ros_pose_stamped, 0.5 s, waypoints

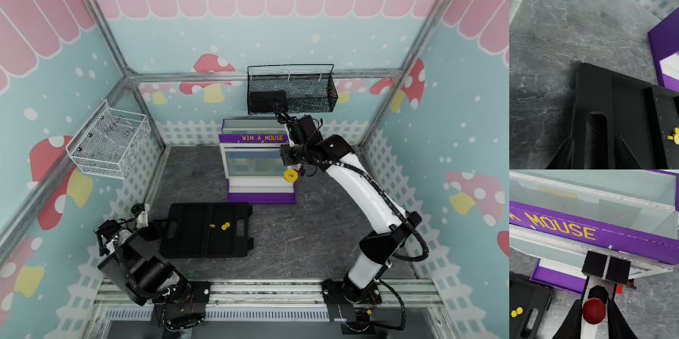R 385 -82 329, 67 18 -72, 26 -97 0, 21. L 238 415 70, 74 -29 -61, 3 -89 46, 37. Camera -126 37 881, 62 1 -78, 0 -100 -1
right_pose: {position: {x: 0.3851, y: -0.0819, z: 0.3291}, orientation: {x: -0.920, y: -0.121, z: -0.370, w: 0.051}}
right_gripper: {position: 0.0209}
left_pose: {position: {x: 0.2376, y: 0.4154, z: 0.0699}, orientation: {x: 0.891, y: 0.106, z: 0.388, w: 0.211}}
left_gripper: {position: 0.0367}

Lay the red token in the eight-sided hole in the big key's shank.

right_pose: {position: {x: 0.3962, y: -0.0824, z: 0.3127}, orientation: {x: -0.922, y: -0.123, z: -0.364, w: 0.051}}
right_gripper: {position: 0.0152}
left_pose: {position: {x: 0.2375, y: 0.4154, z: 0.0698}, orientation: {x: 0.892, y: 0.106, z: 0.385, w: 0.213}}
left_gripper: {position: 0.0359}
